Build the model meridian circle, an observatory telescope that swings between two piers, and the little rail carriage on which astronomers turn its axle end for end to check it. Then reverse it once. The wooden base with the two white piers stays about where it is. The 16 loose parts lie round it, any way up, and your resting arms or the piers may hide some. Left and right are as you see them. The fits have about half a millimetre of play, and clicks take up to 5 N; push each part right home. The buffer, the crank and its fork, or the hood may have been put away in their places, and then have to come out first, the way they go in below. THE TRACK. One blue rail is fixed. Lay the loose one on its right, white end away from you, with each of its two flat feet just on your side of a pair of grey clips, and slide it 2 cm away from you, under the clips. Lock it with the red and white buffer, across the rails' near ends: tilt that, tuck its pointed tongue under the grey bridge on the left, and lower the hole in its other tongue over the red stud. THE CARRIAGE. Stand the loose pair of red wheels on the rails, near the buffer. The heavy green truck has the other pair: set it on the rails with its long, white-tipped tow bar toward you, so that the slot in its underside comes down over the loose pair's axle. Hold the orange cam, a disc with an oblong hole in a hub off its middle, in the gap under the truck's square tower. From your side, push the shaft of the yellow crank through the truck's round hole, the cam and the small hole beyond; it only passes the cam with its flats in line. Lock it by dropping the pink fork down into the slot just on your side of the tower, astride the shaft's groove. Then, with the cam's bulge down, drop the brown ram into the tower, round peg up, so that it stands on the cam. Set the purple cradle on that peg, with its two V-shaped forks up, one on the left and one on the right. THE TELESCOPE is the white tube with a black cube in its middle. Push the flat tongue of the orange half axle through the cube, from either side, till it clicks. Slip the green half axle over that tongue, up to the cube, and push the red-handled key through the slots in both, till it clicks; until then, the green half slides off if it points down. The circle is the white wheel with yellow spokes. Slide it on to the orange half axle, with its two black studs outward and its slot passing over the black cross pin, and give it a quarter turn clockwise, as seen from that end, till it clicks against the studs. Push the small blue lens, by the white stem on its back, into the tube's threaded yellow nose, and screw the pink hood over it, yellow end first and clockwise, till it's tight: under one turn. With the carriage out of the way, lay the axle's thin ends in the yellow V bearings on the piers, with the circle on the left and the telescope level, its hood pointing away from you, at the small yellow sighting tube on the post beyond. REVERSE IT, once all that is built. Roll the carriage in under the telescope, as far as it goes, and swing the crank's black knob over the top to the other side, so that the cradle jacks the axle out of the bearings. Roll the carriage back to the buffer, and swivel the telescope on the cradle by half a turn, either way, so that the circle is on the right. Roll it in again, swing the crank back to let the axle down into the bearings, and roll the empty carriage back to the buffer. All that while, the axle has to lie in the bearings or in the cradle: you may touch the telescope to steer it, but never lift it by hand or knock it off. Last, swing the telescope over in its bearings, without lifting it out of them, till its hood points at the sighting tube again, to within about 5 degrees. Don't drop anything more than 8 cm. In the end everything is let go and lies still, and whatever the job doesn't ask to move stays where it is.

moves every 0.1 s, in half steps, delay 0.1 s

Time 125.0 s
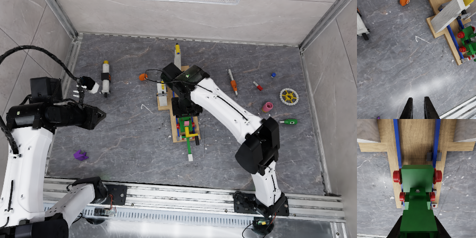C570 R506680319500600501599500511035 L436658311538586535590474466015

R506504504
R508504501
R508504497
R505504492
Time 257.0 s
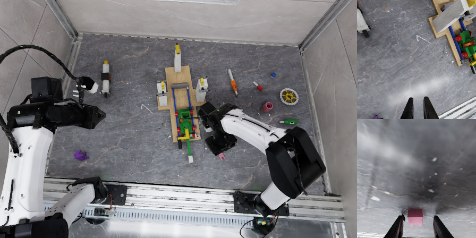C570 R541703288513596476589499545039 L436659312537586535591473470013

R490508507
R490508505502500502467
R490508505502500502467
R492506505502500502484
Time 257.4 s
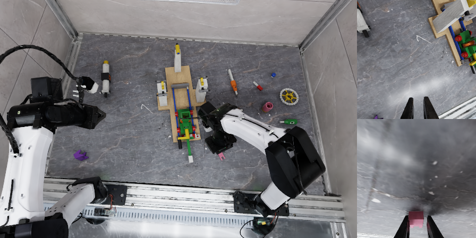C570 R541704288513596476589500545020 L436659312537586535591473470013

R492506505502500502491
R492506505502500502491
R492506505502500502491
R492506505
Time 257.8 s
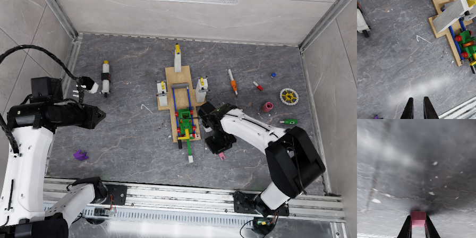C570 R541704288512596476589500545017 L436659312537586535591473470013

R492506505
R492506505
R492506505
R492506505
R494506504
R494506504
R492506505
R494506504
R494506504
R494506504
R494506504
R494506504
R498486500
R502466498500500500490
R506446498508498499490
R510426495516494499490
R516408495532492498490
R524398494542490497490
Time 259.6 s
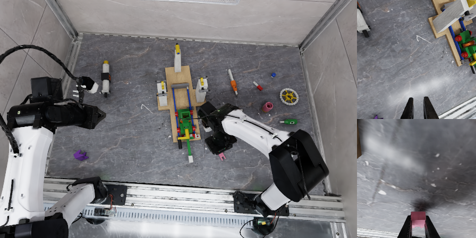C570 R540700288511597480589499546017 L436659312537586535591473470013

R530414498548492495490
R530432506548494493490
R522452523550496493490
R507462538554496496490
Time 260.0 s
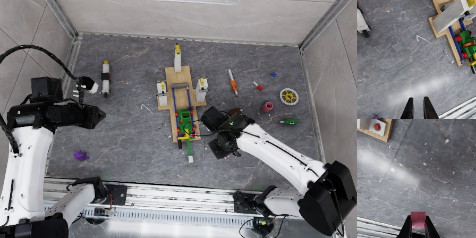C570 R541688286510599502586490550017 L436659312537586535591473470013

R496464550558498500490
R488460557562500504490
R480454564565502509490
R475448566565504511490
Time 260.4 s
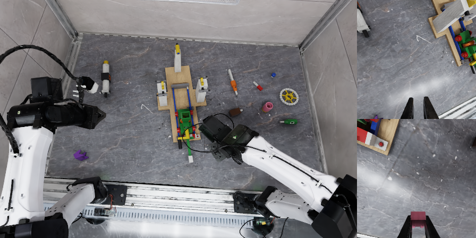C570 R540686290510597524583479551017 L436659312537586535591473470013

R471444566565506515490
R467440567566508519490
R464436563566512521490
R462428563566512525490
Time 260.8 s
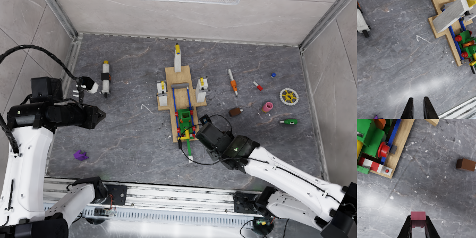C570 R535683295504588546584472546017 L436659312537586535591473470013

R458424561566514529490
R458420559567516533490
R456416555565518536490
R453414551565520540490
